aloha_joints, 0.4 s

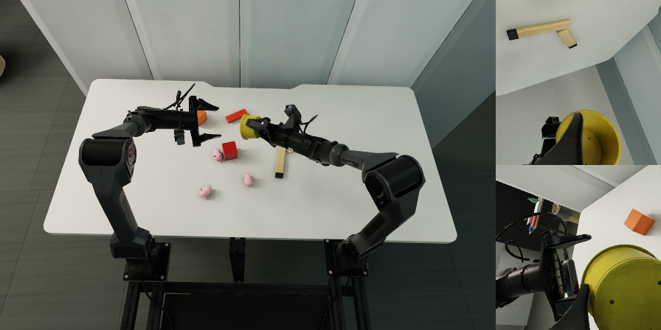R joints 28 96 -44 -47 -36 97, 350 -26 243, 55 77 -32, 14 -46 -88, 70. L joints 0 108 -63 -82 58 -32, 390 102 217, 25 -87 -43, 94 10 34, 83. Camera -189 25 1021, 47 -3 -88, -2 -100 2
[-0.003, 1.878, -1.095, -1.440, 1.014, -0.556, 0.84, 0.487, 1.682, -0.766, -0.815, -0.629, 1.691, 0.71]

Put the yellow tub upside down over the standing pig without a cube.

[0.042, 1.960, -1.116, -1.476, 0.862, -0.679, 0.80, 0.648, 1.822, -1.024, -0.696, -0.234, 1.608, 0.57]
